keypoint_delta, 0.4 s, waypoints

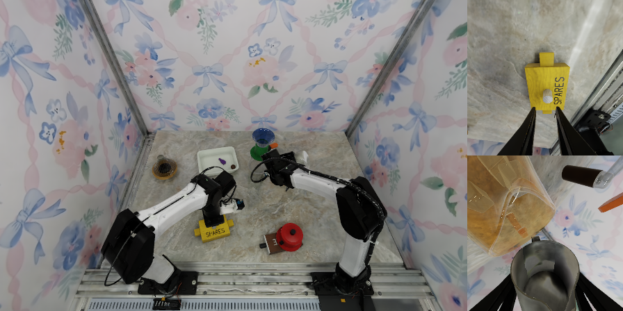R 274 737 557, 58 42 70, -37 -62 69, 73. L -69 784 316, 1 100 1, 27 1 -96, 29. Camera 879, 1 78 63, 100 -1 0

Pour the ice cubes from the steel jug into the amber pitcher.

R538472487430504547490536481 L499500500502499495500499504
